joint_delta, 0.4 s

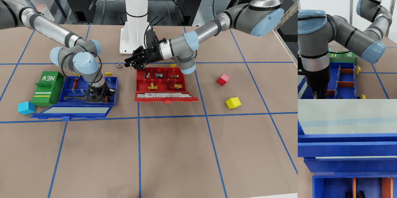R joints 35 -58 88 -81 113 66, 472 -192 24, -1 0 -100, -4 -100 0, 19. L joints -29 -127 -80 -177 -116 -9, 381 -50 217, -1 -91 -42, -100 1 0, 24. Camera 803 7 704, -41 7 -91, 5 100 5

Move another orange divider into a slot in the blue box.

R499501496504499501481 L500500500500500500499
